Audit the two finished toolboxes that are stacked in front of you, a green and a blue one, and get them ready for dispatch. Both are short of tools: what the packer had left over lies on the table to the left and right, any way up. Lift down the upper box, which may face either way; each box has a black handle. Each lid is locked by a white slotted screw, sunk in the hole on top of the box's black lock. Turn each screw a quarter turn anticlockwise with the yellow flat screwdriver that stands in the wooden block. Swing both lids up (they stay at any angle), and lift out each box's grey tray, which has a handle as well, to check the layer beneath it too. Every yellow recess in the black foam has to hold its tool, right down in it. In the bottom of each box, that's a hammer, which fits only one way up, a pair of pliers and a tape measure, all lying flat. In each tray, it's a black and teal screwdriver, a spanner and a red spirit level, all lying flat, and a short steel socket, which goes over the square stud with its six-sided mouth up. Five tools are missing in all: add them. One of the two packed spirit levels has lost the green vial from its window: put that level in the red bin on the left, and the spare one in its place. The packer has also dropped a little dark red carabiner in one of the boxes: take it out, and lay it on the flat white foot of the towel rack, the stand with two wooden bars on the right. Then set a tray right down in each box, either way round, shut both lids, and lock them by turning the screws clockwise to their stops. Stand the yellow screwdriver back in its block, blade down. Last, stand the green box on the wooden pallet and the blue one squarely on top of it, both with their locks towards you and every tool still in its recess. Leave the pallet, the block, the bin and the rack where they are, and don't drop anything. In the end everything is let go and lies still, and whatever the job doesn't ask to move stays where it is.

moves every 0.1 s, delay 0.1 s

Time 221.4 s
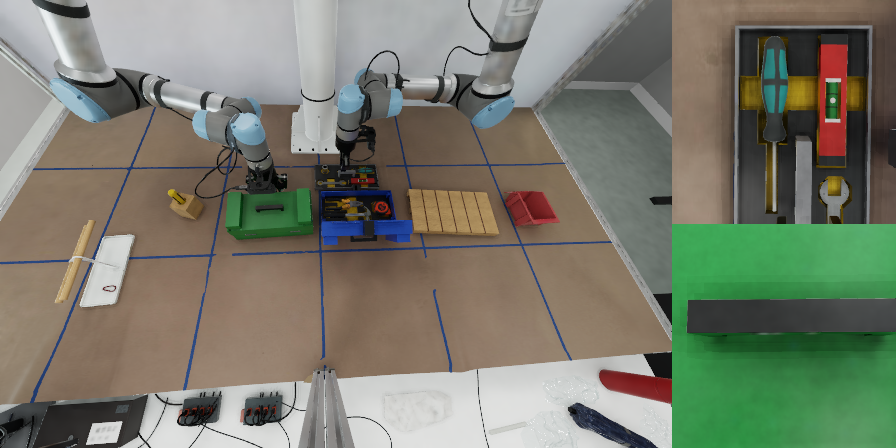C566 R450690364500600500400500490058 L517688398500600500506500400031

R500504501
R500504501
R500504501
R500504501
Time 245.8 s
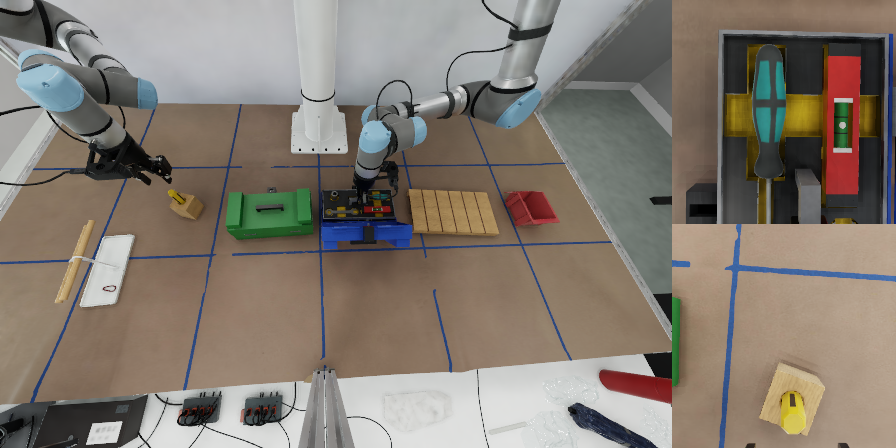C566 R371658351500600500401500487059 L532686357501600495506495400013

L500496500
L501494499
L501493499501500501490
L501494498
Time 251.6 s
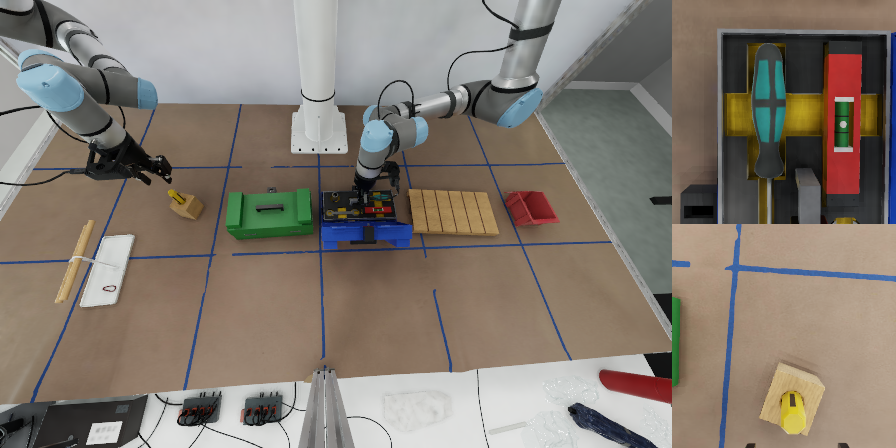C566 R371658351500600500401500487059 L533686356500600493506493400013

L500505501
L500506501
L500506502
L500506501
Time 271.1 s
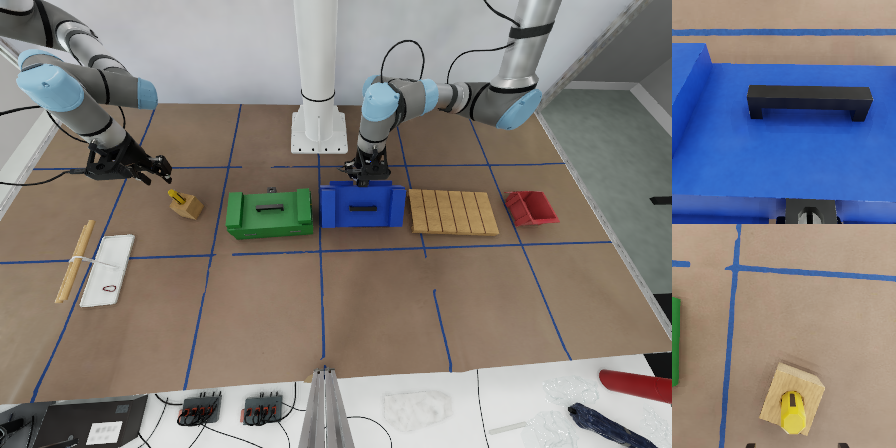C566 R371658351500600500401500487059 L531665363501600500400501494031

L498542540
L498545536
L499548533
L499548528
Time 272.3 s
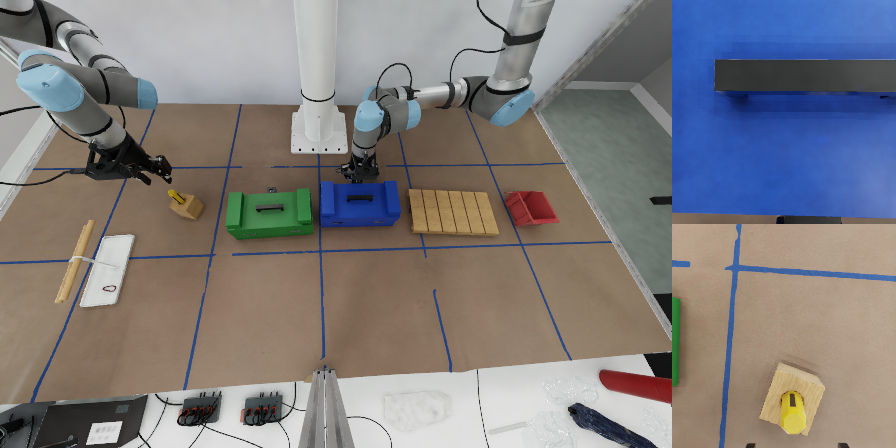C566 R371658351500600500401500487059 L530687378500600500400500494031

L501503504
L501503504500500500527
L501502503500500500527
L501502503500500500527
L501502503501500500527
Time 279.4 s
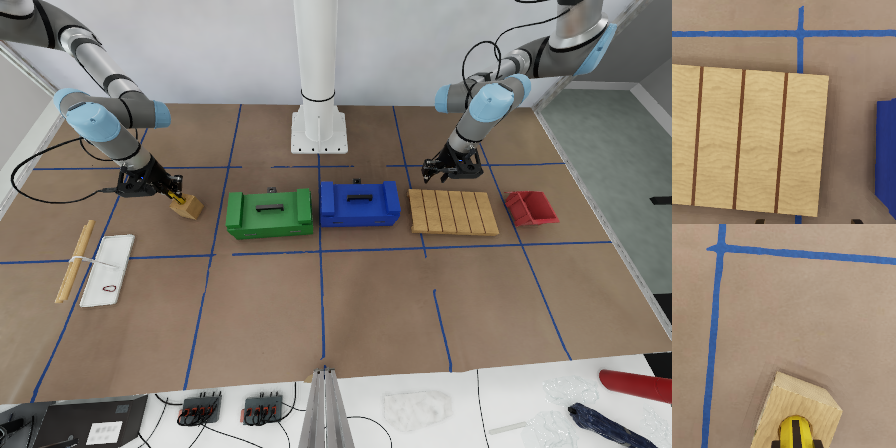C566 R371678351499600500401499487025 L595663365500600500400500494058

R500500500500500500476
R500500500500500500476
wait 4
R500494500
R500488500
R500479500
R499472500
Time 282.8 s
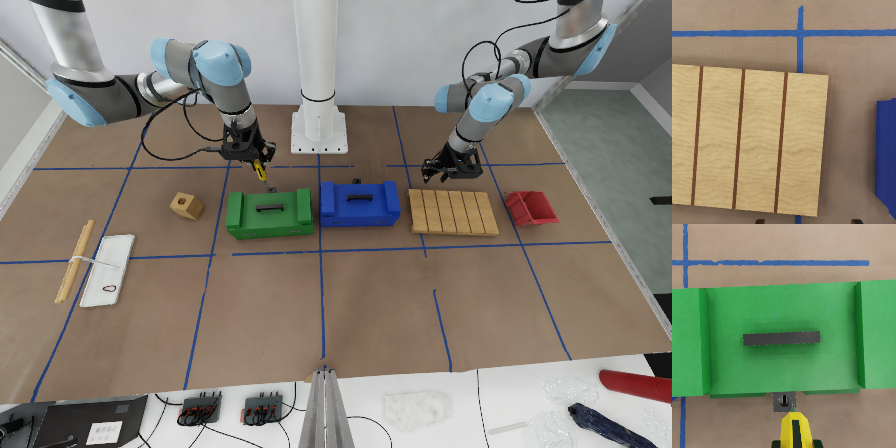C566 R449651363500600500400500494025 L595663365500600500400500494058

R503507501
R501504500
R500502500
hold
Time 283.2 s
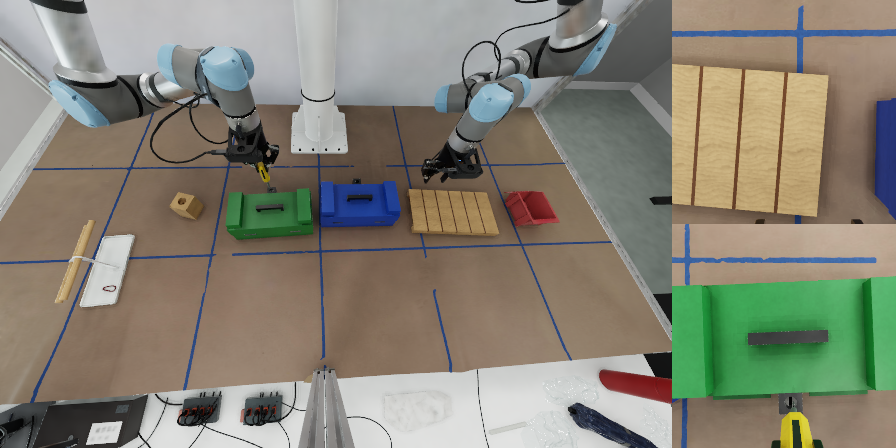C566 R450653363500600500400500494025 L595663365500600500400500494058

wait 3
R500502500500500499490
R501505500501500498490
R502509500
R502512500
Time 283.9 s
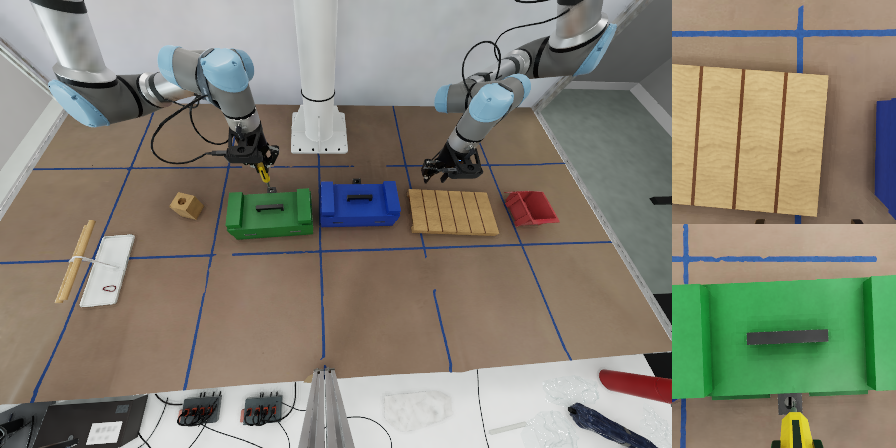C566 R450654363500600500400500494025 L595663365500600500400500494058

R501511499
R501510500
R501508500
R501507500
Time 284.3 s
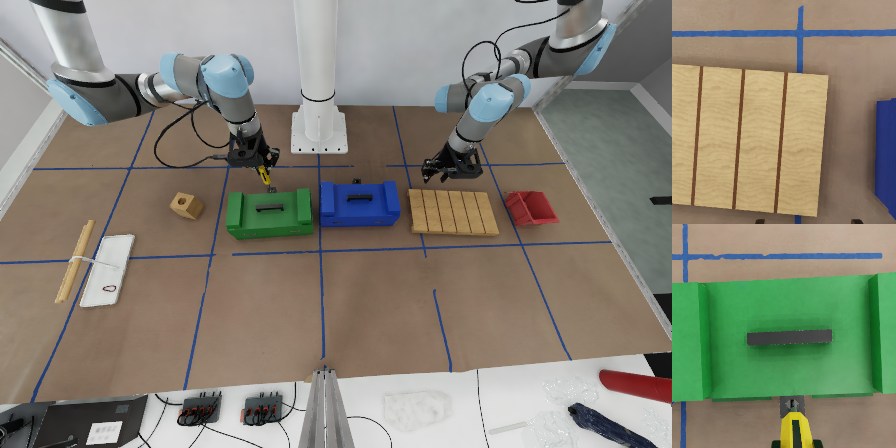C566 R450656363501600500400501494025 L595663365500600500400500494058

R501506500
R501505500
R500504500
R500503500
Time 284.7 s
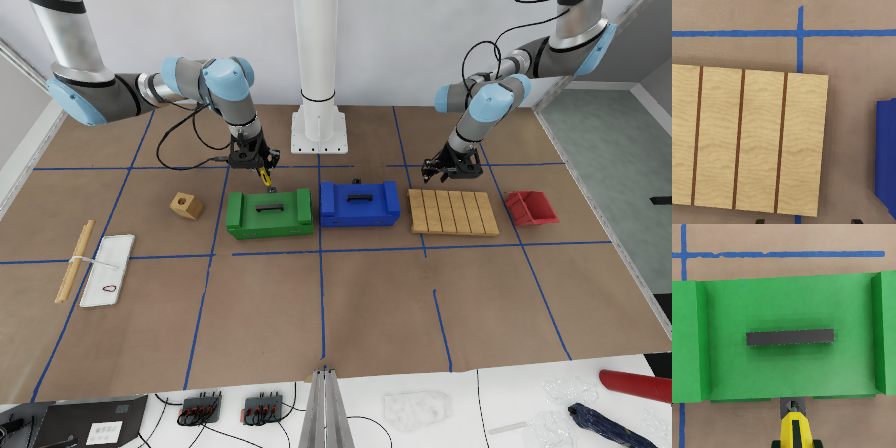C566 R450658363501600501400501494025 L595663365500600500400500494058

hold
hold
hold
hold
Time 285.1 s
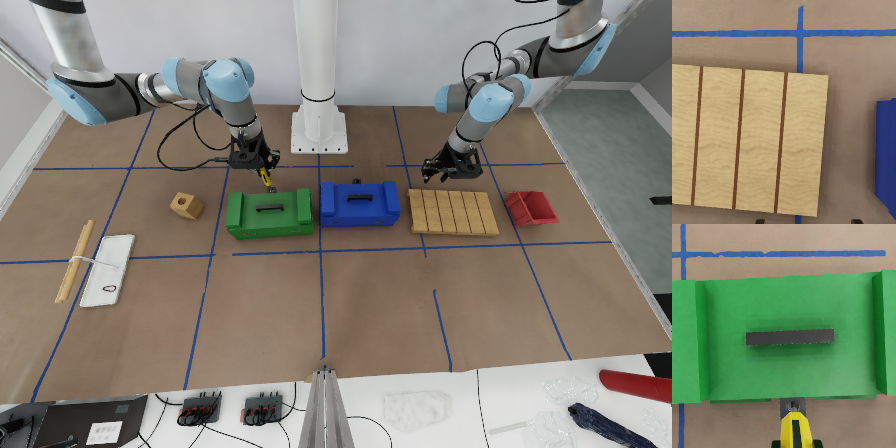C566 R450658363501600501400501494025 L595663365500600500400500494058

hold
R500500500500507500490
R500499500500514500490
R500499500500527500490
R500499500500538500490
R500499500500552500490
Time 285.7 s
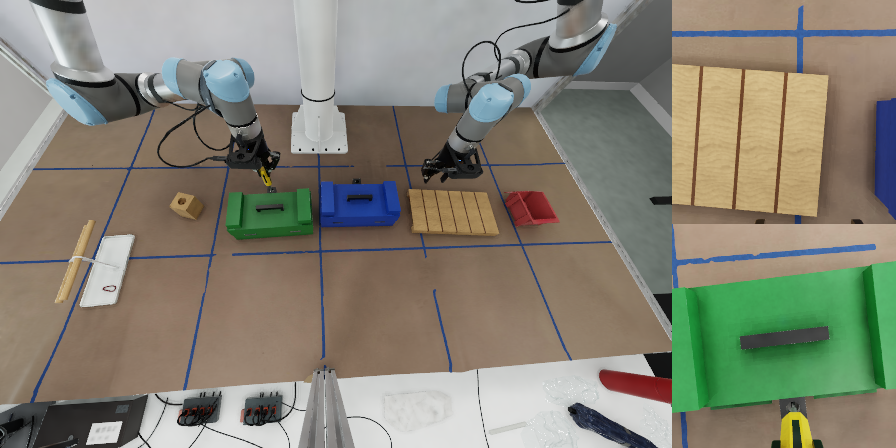C566 R450658363501600500400501509025 L595663365500600500400500494058

R500499500500563500490
R499499501500571500490
R499499501500576500490
R499499501500576500490
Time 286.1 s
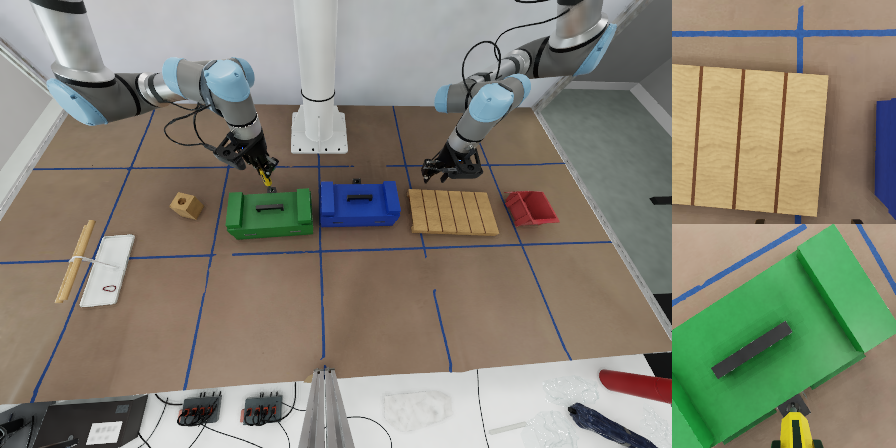C566 R450658363501600500414501551025 L595663365500600500400500494058

R500499501500575500490
R500499501500567500490
R500499501500560500490
R501498501500547500490
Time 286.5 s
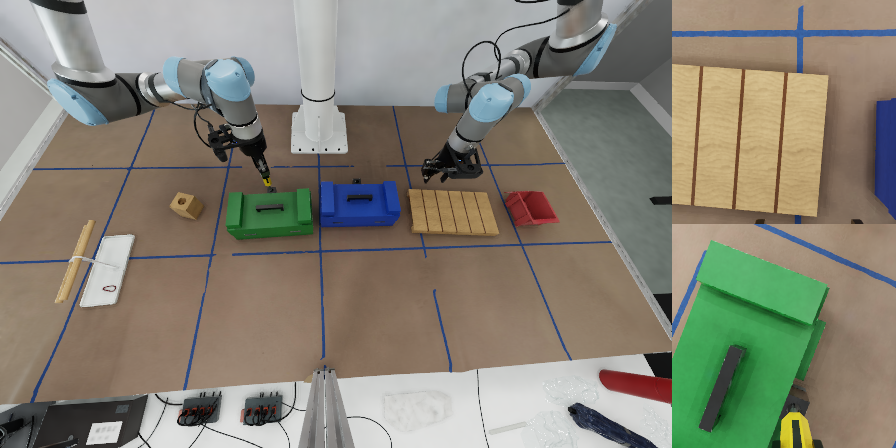C566 R450659363501600499460501592025 L595663365500600500400500494058

R501498501500537500490
R501498501500527500490
R501498500500520500490
R501498500500515500490
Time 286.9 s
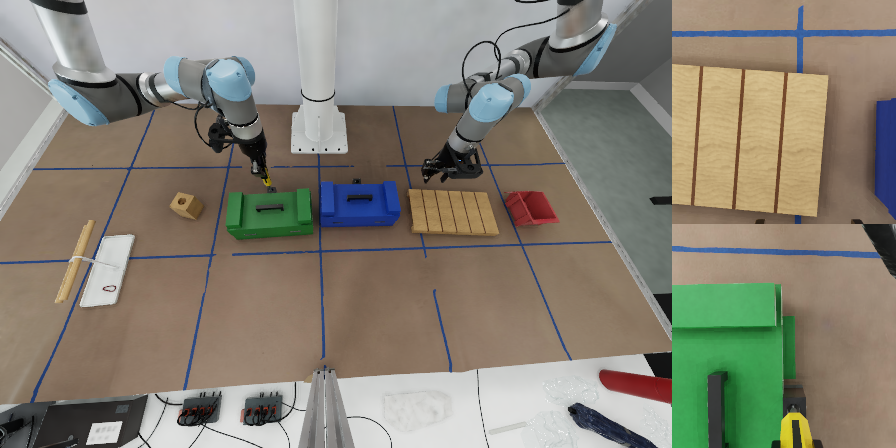C566 R450659363500600499494501600025 L595663365500600500400500494058

R501498500500511500490
R501498500500509500490
R501498500500507500490
R501499500500507500490
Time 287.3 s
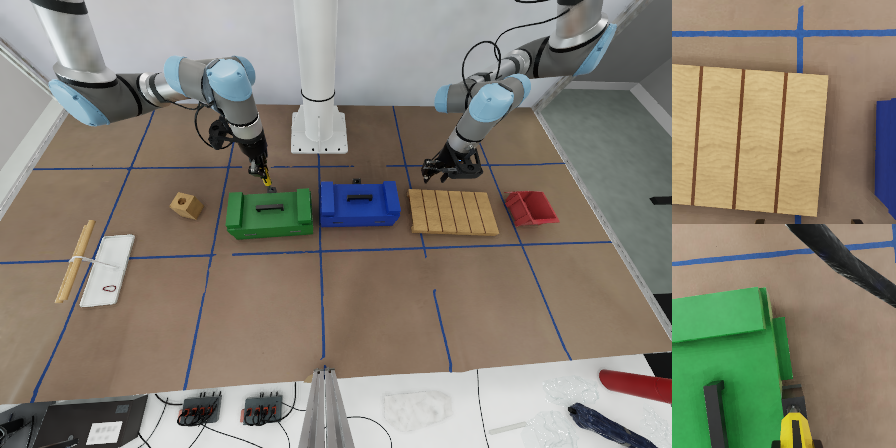C566 R450658363500600499504501600025 L595663365500600500400500494058

R501499500500506500490
R501499500500506500490
R500500500500500500490
R500500500500500500490
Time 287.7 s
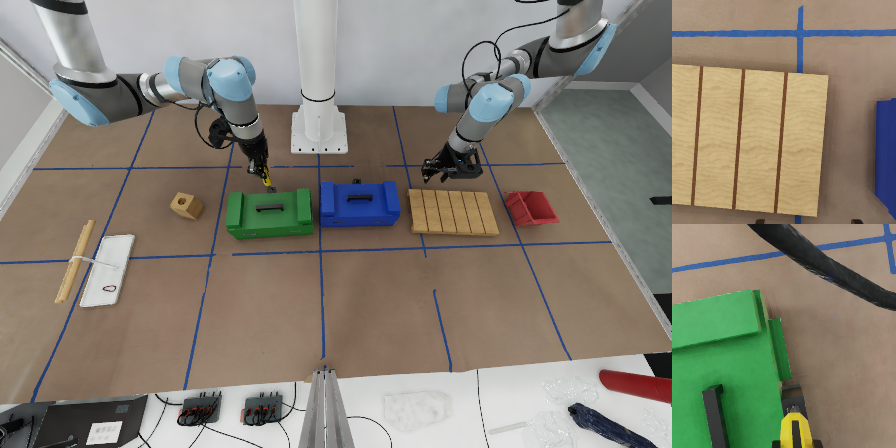C566 R450658363499600499509501600025 L595663365500600500400500494058

hold
hold
R500500500500495500490
R500500500500490500490
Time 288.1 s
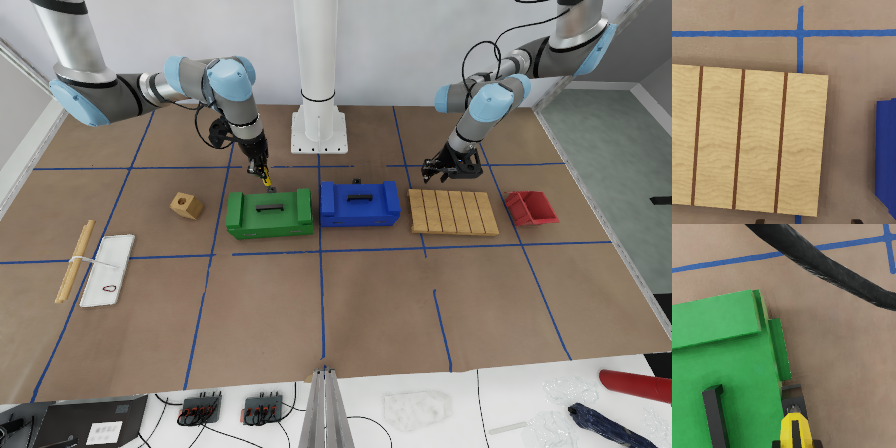C566 R450658363499600499509501600025 L595663365500600500400500494058

R500494500500490500490
R500489500500492500490
R500480500500495500490
R501472500
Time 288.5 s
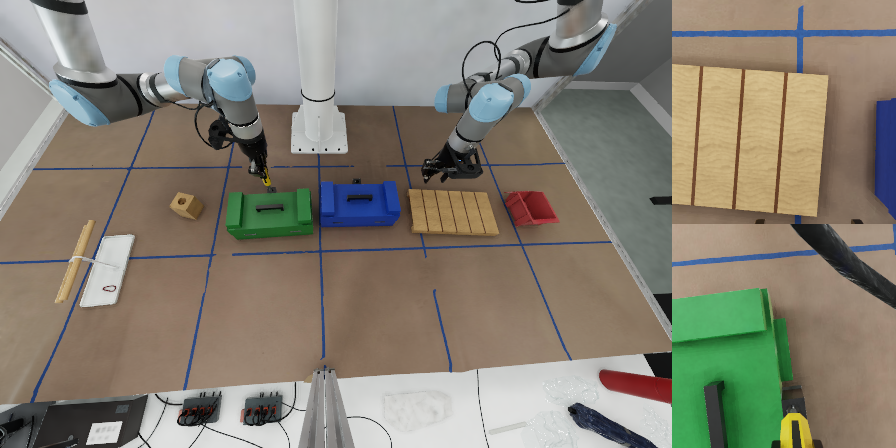C566 R449658363499600499502501600025 L595663365500600500400500494058

R508466501500495499490
R515462502500491499490
R538463505500479500490
R558465508500468500490
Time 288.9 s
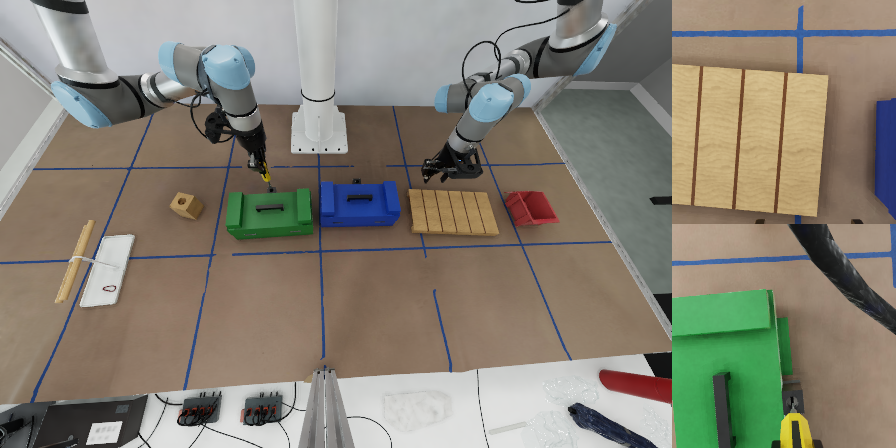C566 R452650364499600499496501600025 L595663365500600500400500494058

R578473512500457500490
R592481515500450500490
R600488517500446500490
R605492517500444500490
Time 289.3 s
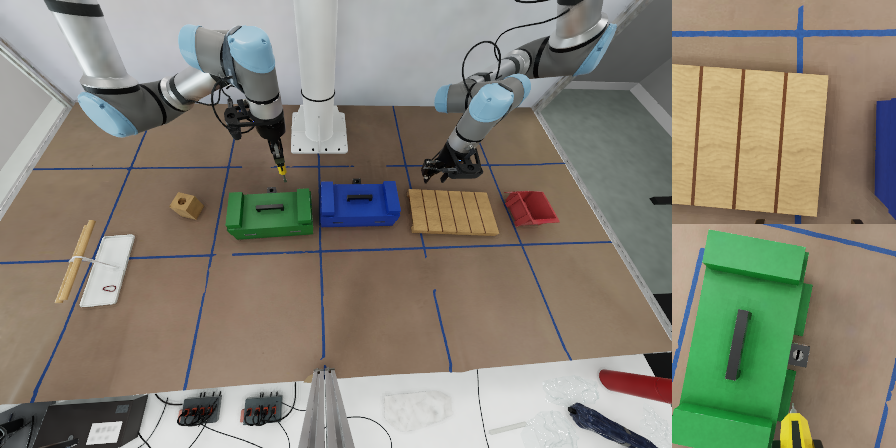C566 R468644366500600499466501594025 L595663365500600500400500494058

R607495518500443500490
R608496518500443500490
R608498518500443500490
R609500518500442500490
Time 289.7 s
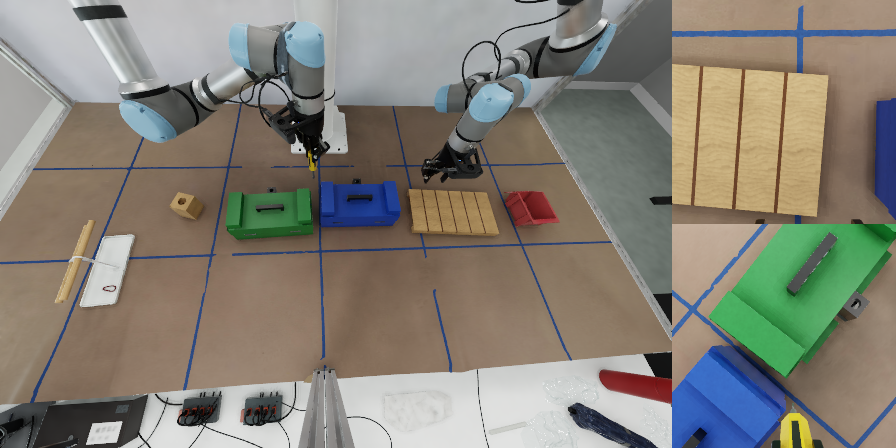C566 R493644370500600499427501568025 L595663365500600500400500494058

R605507518500443500490
R601514517500444500490
R583520514500453499490
R567524512500462499490
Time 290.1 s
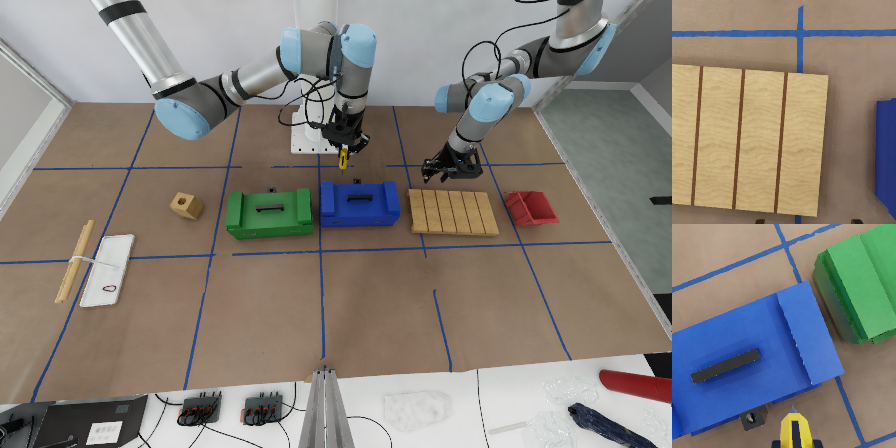C566 R518646374500600499404500527025 L595663365500600500400500494058

R544522508500474499490
R527520505500484499490
R515514503500492500490
R508508502500496500490
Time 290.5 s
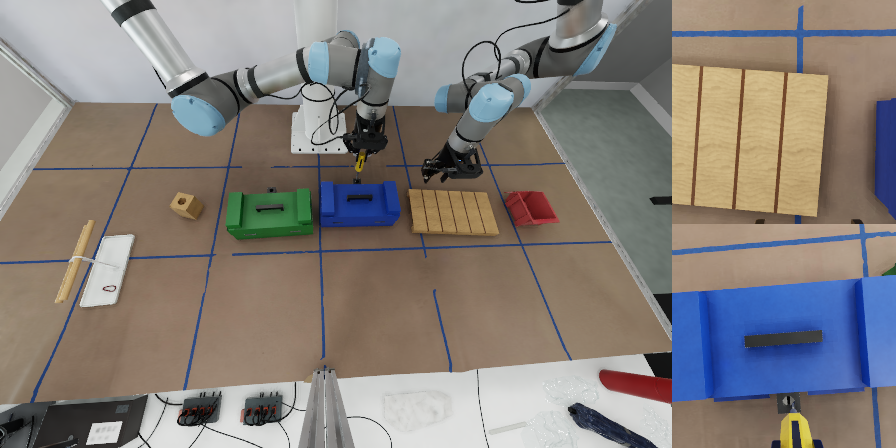C566 R530651376501600499400501502025 L595663365500600500400500494058

R505503501
R503500501
R502499500
R502498500
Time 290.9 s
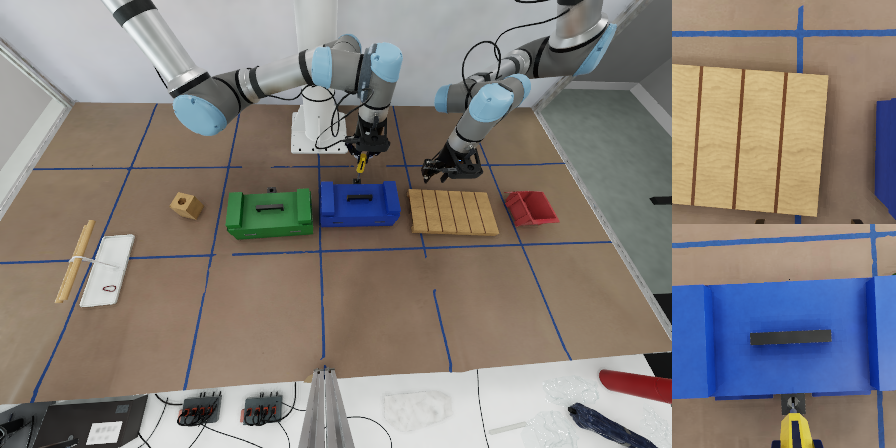C566 R531653377501600499400501499025 L595663365500600500400500494058

R502498500
R501498500
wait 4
R498503499499501500490
R496506499
R496510499
R496514499
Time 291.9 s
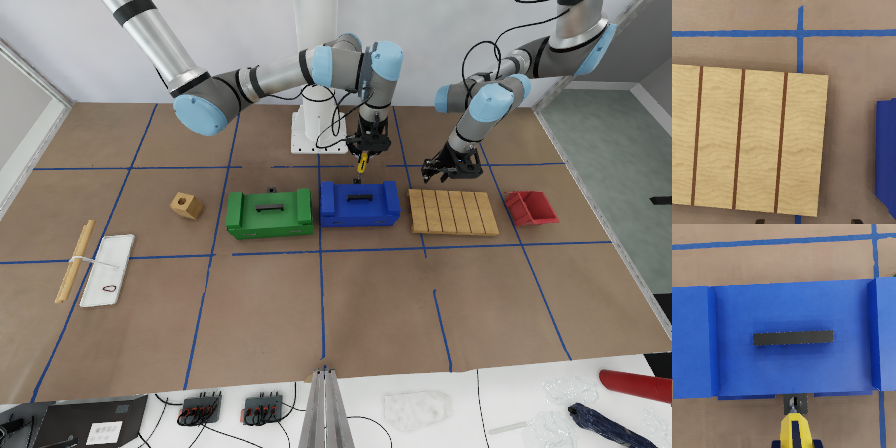C566 R532653377501600499400501499025 L595663365500600500400500494058

R497514500
R498513500
R498512500
R498511500
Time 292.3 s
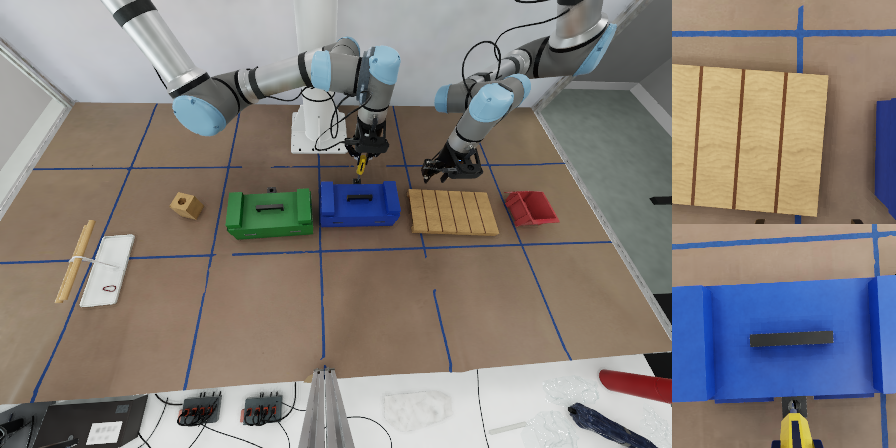C566 R531656377501600498400501500025 L595663365500600500400500494058

R498509500
R498509500
R498507500
R498506500
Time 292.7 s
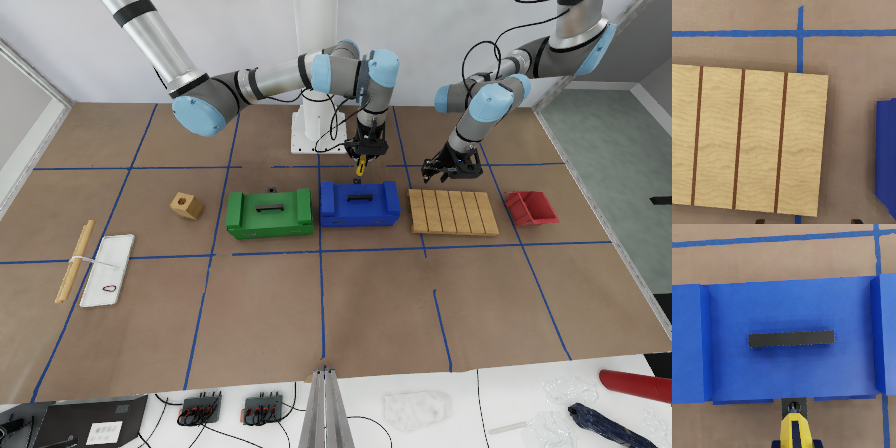C566 R531657377501600498400501500025 L595663365500600500400500494058

R498505500
R498504500
R498504500
R499503500
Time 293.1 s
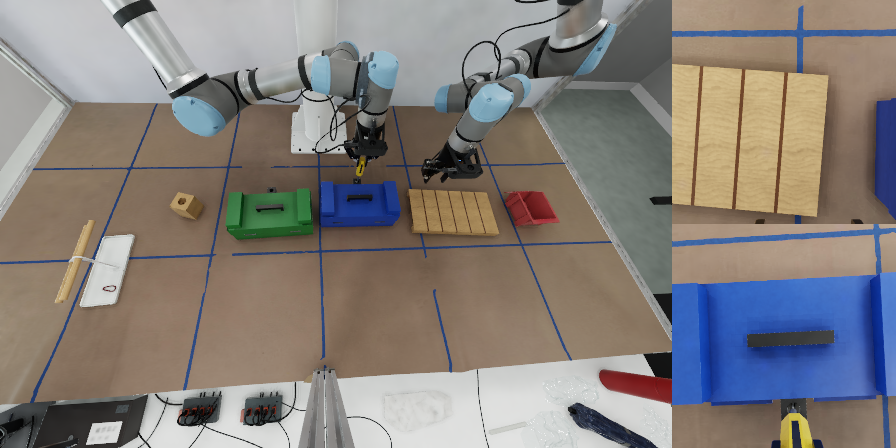C566 R531658377501600498400501500025 L595663365500600500400500494058

hold
hold
hold
hold
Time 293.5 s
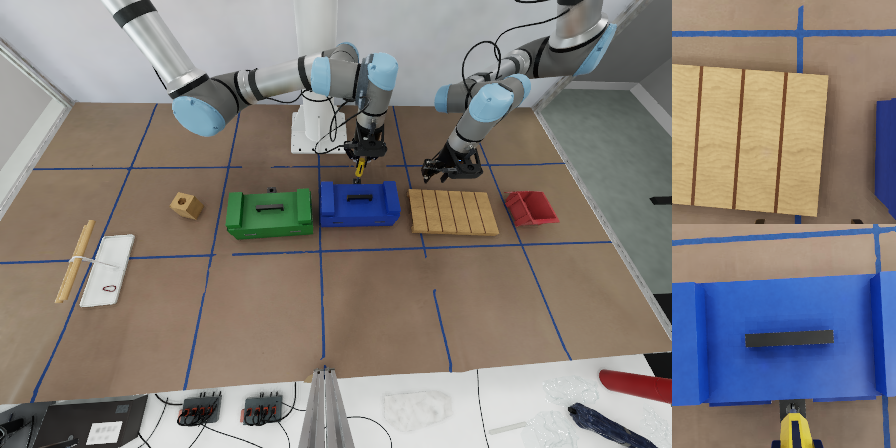C566 R531658377501600498400501500025 L595663365500600500400500494058

hold
R500499500500507499490
R500499500500514499490
R500499500500527499490
R500499500500539500490
R500499500500552500490
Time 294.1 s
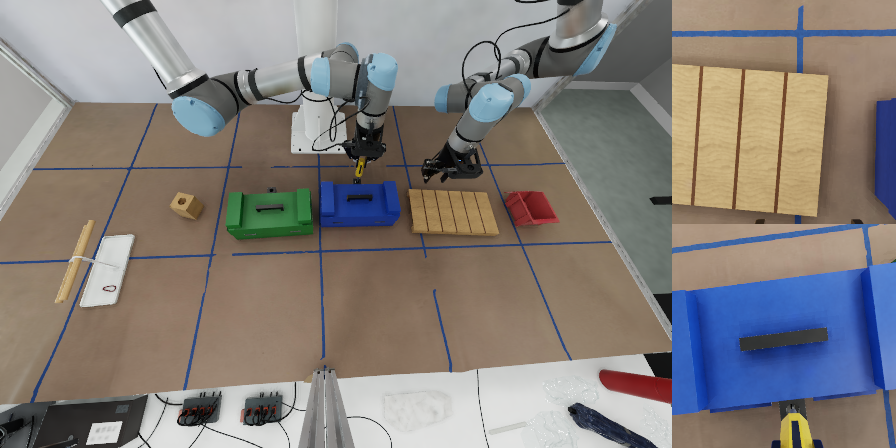C566 R531659376501600498401501511025 L595663365500600500400500494058

R499499500500563500490
R500498501500571500490
R500498501500577500490
R500498501500577500490
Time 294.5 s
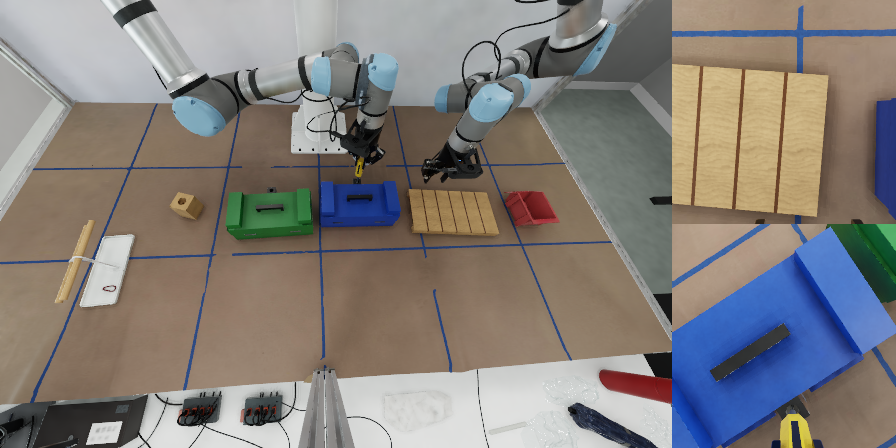C566 R530659376500600498418501557025 L595663365500600500400500494058

R501498501500575500490
R501498501500567500490
R502498501500560500490
R502498501500547500490
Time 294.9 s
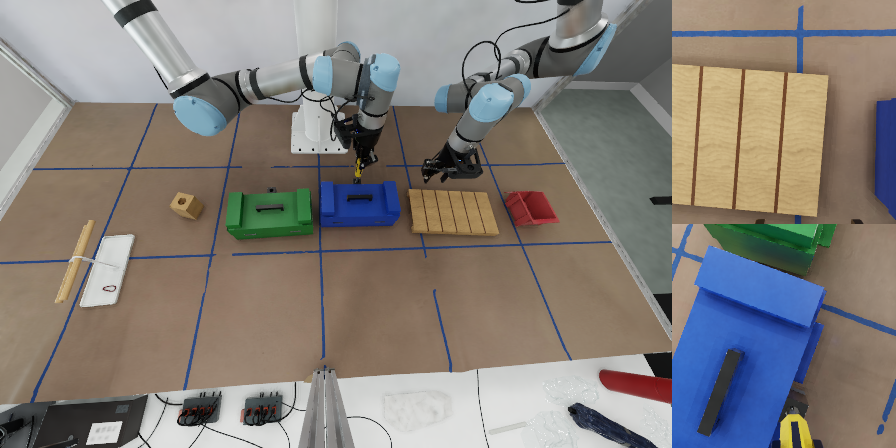C566 R530659377498600498466501594025 L595663365500600500400500494058

R502498501500537500490
R502498500500527500490
R502497500500520500490
R502497500500515499490
